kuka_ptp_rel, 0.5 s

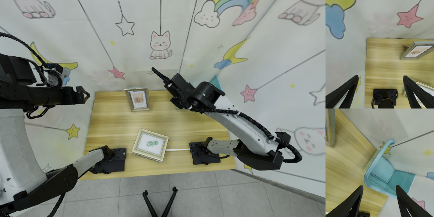R joints 46 86 90 -73 29 -5, 282 -137 254, 56 -12 -82, 56 -67 48, 68. L joints 13 77 98 -85 7 11, 271 351 308, 46 -1 -89, 0 -100 2, 94. Camera 46 -1 722, 33 -6 -94, -7 -100 4

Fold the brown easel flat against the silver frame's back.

R: PTP_REL {A1 8.56, A2 8.03, A3 2.23, A4 5.72, A5 6.87, A6 -5.92}
